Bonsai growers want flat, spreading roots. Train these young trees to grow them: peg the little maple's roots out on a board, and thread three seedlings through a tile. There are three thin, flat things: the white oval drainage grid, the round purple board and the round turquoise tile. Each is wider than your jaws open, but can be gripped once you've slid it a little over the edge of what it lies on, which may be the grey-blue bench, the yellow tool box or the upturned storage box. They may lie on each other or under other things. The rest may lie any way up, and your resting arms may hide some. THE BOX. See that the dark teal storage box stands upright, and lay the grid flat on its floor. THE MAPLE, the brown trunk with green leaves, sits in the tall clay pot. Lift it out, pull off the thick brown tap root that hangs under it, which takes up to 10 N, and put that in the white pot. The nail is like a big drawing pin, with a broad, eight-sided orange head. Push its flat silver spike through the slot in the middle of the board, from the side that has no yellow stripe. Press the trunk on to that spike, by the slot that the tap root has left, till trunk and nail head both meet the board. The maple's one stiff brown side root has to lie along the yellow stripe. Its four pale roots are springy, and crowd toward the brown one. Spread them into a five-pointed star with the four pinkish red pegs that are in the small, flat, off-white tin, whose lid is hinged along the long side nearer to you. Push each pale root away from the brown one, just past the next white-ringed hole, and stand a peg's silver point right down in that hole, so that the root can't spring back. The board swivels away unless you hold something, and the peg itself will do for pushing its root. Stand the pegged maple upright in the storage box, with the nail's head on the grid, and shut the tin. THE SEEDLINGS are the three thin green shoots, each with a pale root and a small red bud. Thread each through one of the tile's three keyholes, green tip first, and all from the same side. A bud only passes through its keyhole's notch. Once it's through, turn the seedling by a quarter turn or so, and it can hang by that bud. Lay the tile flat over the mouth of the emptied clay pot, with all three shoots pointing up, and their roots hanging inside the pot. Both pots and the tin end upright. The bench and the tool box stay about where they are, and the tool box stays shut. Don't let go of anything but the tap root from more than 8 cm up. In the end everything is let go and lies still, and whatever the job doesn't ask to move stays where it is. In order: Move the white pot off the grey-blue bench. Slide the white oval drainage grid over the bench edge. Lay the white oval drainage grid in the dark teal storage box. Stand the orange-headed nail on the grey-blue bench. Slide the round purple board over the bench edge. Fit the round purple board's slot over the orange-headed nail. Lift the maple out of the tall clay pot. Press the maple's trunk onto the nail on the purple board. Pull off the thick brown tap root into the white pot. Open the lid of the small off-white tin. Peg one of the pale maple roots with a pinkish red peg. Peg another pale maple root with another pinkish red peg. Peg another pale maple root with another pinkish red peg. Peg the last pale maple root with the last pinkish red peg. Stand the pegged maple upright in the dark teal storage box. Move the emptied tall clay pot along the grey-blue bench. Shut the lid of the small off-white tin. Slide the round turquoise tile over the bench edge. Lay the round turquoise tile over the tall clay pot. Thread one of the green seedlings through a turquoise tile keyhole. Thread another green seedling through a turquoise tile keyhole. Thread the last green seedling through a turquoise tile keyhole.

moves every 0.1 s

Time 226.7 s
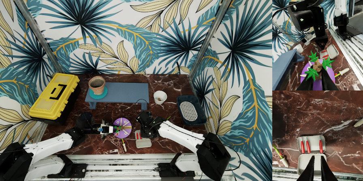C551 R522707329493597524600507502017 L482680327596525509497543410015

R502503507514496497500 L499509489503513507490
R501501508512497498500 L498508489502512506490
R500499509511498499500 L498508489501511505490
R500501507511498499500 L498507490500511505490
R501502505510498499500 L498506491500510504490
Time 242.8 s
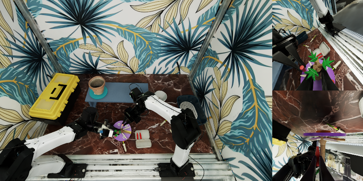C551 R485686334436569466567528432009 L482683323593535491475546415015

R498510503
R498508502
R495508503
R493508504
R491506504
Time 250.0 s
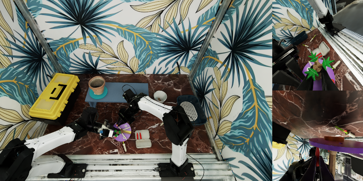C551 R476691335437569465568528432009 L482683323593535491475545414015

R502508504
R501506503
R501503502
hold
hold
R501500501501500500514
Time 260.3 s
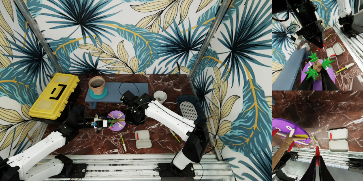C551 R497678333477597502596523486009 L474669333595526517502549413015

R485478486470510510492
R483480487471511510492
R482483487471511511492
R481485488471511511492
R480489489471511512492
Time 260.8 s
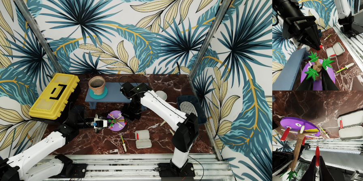C551 R490672332465591478590527465009 L474669333595526517502549413015

R479491491471511512492
R481497493474510511492
R484499495478508510492
R487500496483507509492
R489500497487505508492
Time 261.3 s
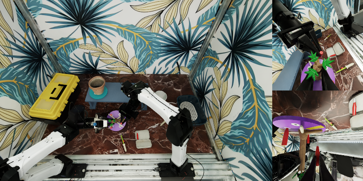C551 R484674331454580462583524450009 L474669333595526517502549413015

R493502498490504506492
R495505500492502505492
R498507502493502504492
R499508503494501503492
R499507502494501503492
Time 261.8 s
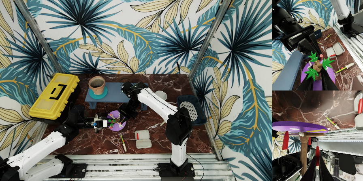C551 R483676332451578460581524447009 L474669333595526517502549413015

R499504500495501503492
R499501498495500503492
R499500498496500503492
R500499498496500503492
R500499498496500502492
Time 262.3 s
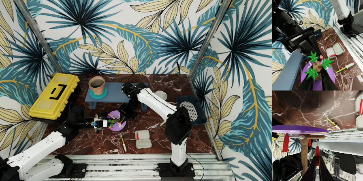C551 R483676333450577460581525446009 L474669333595526517502549413015

R500500497496500502492
R500500497497500501492
R501500497
hold
hold
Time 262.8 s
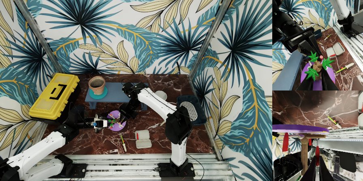C551 R482676332448574458580525445009 L474669333595526517502549413015

hold
hold
hold
hold
hold
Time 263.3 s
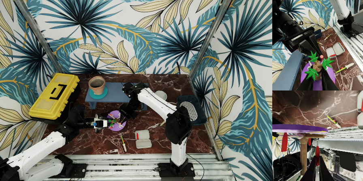C551 R483676332449574457580524445009 L474669333595526517502549413015

hold
R501503501499500500492
R501505500
R501507502
R500507503
R499506505
R499507506
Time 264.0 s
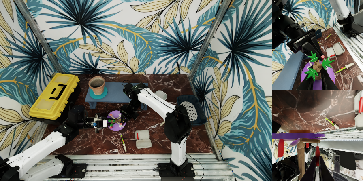C551 R484679332450574456580521445009 L474669333595526517502549413015

R498505505
R497502505
R496500504
R496499504
R496500502
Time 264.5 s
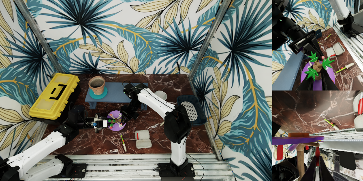C551 R484680333450574456580521445009 L474669333595526517502549413015

R495501500
R494502497
R494502495
R493500495
R493499495
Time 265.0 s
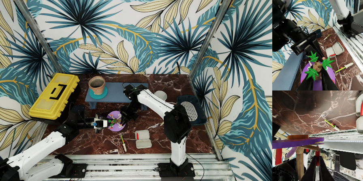C551 R483682332449573455580521444009 L474670333595527517502548412015

R492498494
R492497495503500502492 L500498501
R493496496503500502492 L501497501
R493495496504500502492 L501497501
R493494497504500502492 L501497501
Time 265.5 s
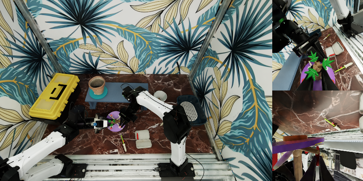C551 R482684330449573454580520444009 L474670333595527517502548412015

R494494498504500502492 L500497502
R496493500504500502492 L500497501
R496493500504500502492 L501497501
R496493500504500501492 L501497501
R496493500504500501492 L501497501
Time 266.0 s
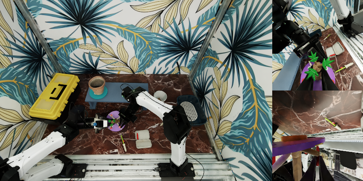C551 R481684330449573454580521444009 L474669333595527517502549413015

R497494500504500501492
R499495501503500501492
R500496501 L500502499
R501498500 L499504499
L499504499
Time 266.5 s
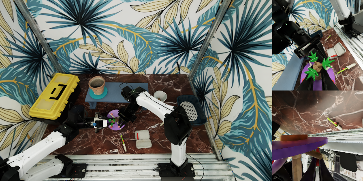C551 R481683330448574457580523444009 L475668333595525518503551414015

L499504499
L499504498
L499504499
L499504499
L500503499
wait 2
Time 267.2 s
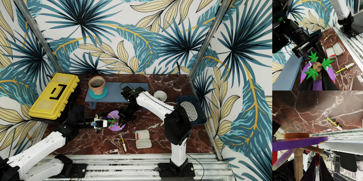C551 R481682330448574457580523444009 L474669333595526517502549413015

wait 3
R500498499
R500497498
R500496497
R500495497
R500495498
R500496500
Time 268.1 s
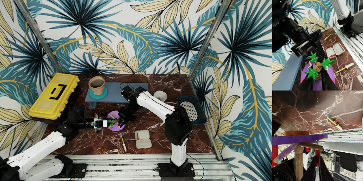C551 R481682330448574457580524444009 L474669333595526517502549413015

R501496502
R501495503
R500495504
R499496504
R498497503
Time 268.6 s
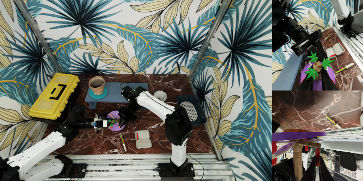C551 R481681329449574456580522444009 L474669333595526517502549413015

R498498503
R498498504
R498498503
R498500502
R499503501
